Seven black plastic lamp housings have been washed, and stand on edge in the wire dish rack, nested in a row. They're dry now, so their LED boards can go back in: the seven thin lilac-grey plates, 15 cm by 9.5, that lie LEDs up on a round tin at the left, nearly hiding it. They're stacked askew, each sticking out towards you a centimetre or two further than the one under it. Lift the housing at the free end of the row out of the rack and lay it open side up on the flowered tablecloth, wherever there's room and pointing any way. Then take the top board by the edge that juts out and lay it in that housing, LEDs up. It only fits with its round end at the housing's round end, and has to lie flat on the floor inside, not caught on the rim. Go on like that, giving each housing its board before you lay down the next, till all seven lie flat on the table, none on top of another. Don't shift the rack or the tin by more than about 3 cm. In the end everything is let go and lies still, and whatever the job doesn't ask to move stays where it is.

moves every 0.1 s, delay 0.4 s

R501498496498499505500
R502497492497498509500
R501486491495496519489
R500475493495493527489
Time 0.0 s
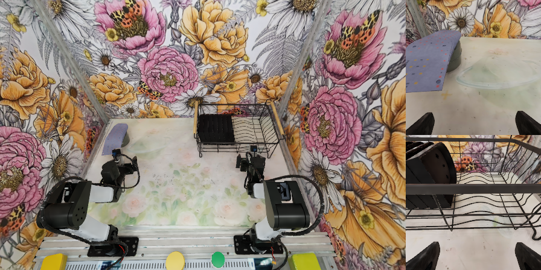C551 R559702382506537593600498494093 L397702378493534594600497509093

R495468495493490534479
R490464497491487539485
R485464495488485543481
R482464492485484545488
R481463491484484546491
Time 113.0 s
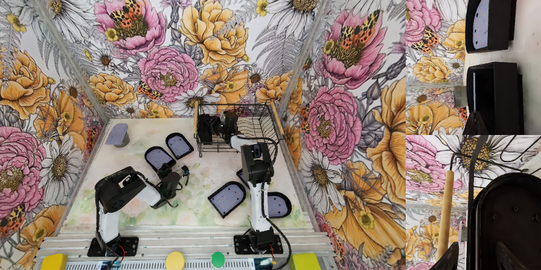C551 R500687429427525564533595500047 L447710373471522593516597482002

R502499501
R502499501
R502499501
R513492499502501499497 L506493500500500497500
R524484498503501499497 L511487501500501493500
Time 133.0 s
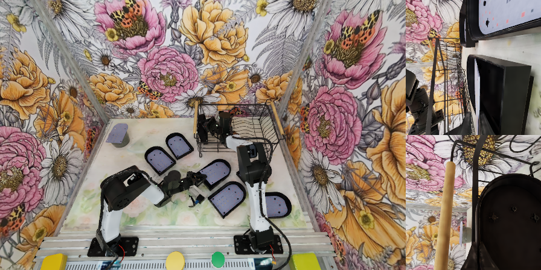C551 R494687429427525564532595500004 L502709353586524544481597484010

R503436471520502476497 L479493481485498505500
R491419466526502470497 L462495485482495502500
R482413463529502466497 L449498490479493500500
R476425457526502463497 L433501503476489497511
R475437455523504461497 L423501511474486495511
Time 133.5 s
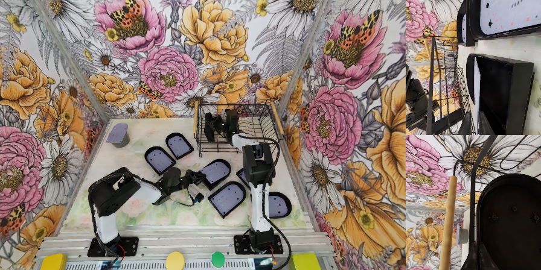C551 R504680428432528567542591505004 L500704352584532543477594476010

R470451449517504461497 L419503512474484492521
R467460444513504462497 L421504509474484491515
R464472439508503466497 L424505507475484489522
R465481437504503469497 L425505507475484487514
R466500439498505472497 L426500509479484485514
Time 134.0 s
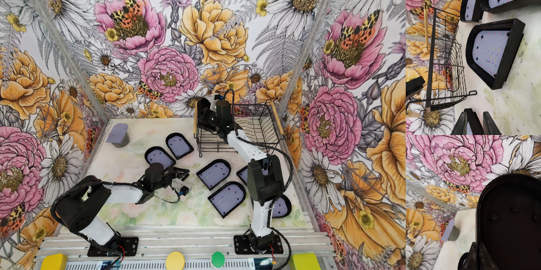C551 R489652413441531574572561532004 L473699357576538553489588453027

R466513441493507474497 L428495512481483484508
R470530444489510476497 L429497509482483483505
R473549448485512477497 L430498509483483482500
R486573453482518476497 L429496510487483482500
R497584458481523474497 L429494510489484482500
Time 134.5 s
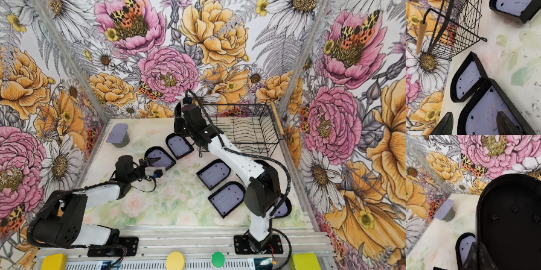C551 R465645387449546573586532540004 L438696368563539568520576438054

R512587464484529473497 L429496510491485483500
R523585469488532472497 L429498509493485484500
R533577475494531473497 L429497511498487488500
R537567480499529475497 L428494514502488491500
R539557484502523477497 L435495518507492498500
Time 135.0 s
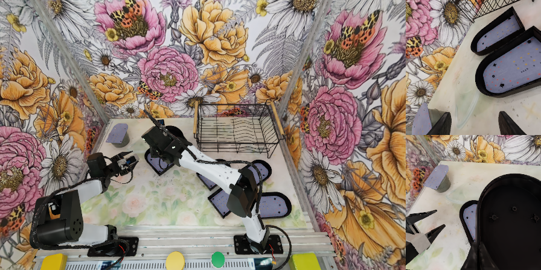C551 R449669366471571565596516525004 L404693376545537581552563442055

R538549488504519478497 L441496520511496504500
R530539493505513484497 L458500521513499510500
R524536497505508489497 L470502520514501515500
R521523499505505491497 L488503520514504518500
R516510500505503492497 L497503520514506520500
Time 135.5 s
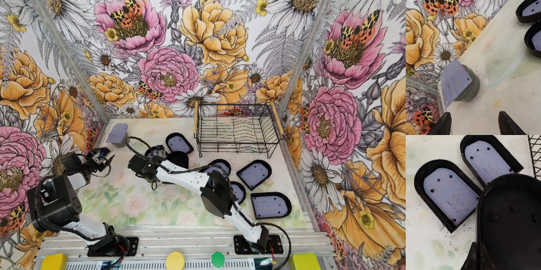C551 R453698357507579560600494497004 L372692383528533590567560457055

R509496501505502495497 L503502518513506519500
R507492500503501496497 L507502515512506517500
R508492500503501496497 L506499510509504512500
R509493499503501495497 L503497506506502507500
R512496498502501494497 L500497503503501504500
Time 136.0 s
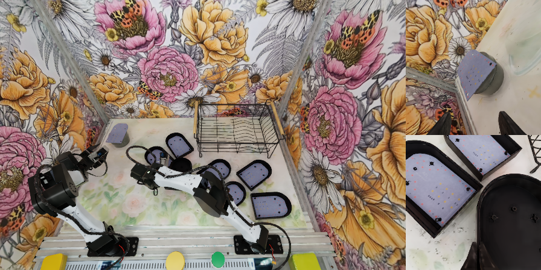C551 R455707357512579560599492491004 L364696390525525594554577465055

R513497498502501493497 L500499501
R513497498502501493497 L501501500
R513497497502501493497 L501502500
R513497497502501493497 L501502500
R513497497502501493497 L501502500
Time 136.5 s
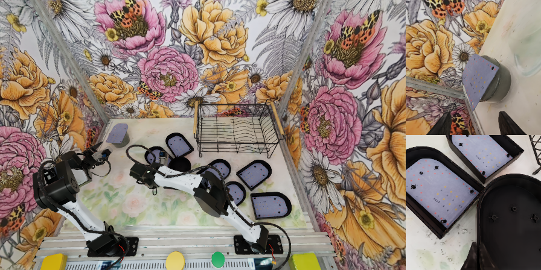C551 R454706357510579561599494491004 L366696393526521594545584469055

R513497497502501493497 L501502500
R513497497502501493497 L501502500
R512497498502501493497 L501502500
R511497498502501494497 L501502500
R509497499501501495497 L501502500
R507498500501500496497
R506498500501500497497
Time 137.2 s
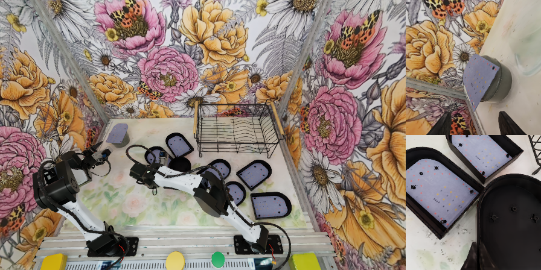C551 R454706357511578562599493491004 L366696393526521594544584469055

R505497501501500497497
R505498501501500497497
R505497501501500497497
R505497501501500497497
R505497501501500497497
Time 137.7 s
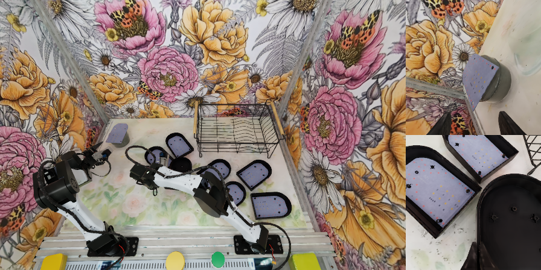C551 R455706356513578561599491490004 L366696393526521594544584469055

R505497501502500497497
R505497501502500497497
R504498501
R504498500
R504499500
R504499500
R503499500
R503499500
R503499500
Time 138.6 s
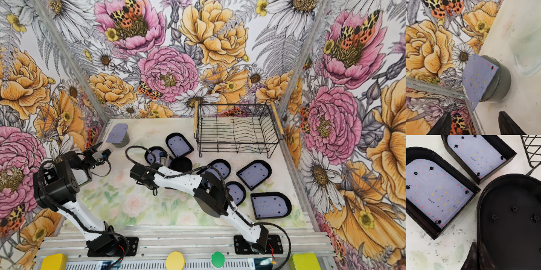C551 R456705357514577562599490490004 L366696393526521594544584469055

R503499500
R503499500
R503499499
R502499499
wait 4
R501506498501500502497 L501502503502501503500
R500513496502500504497 L502504507504501507500
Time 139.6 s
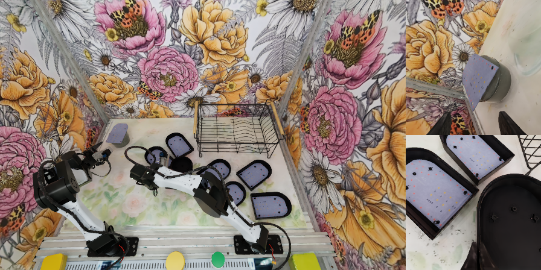C551 R456705357515576563599489490004 L366696393526521594544584469055

R500521495503500505497 L504507513508502513500
R497519497504500507497 L505507517512502518500
R493514500504500508497 L503505520514501522500
R492511503504501508497 L500501522516500524500
R493504504503501507497 L497496520516499522500
R495500503502501505497 L495494517514498520500
R497496503502501504497 L494494512512497517500
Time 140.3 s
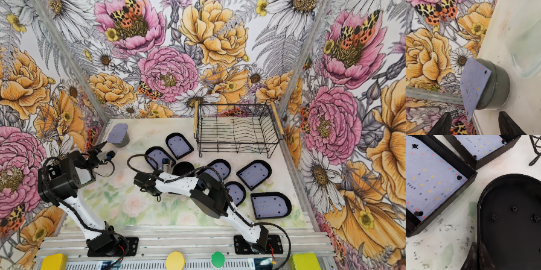C551 R459717354516576563599486491004 L369702398529518594532591473055

R497492502502501504497 L495494511510497514500
R497492502502501504497 L495496510508497512500
R497493502502501503497 L496498509507497511500
R497493502501501503497 L495498506505497508500
R496493502501501504497 L495499503503496505500
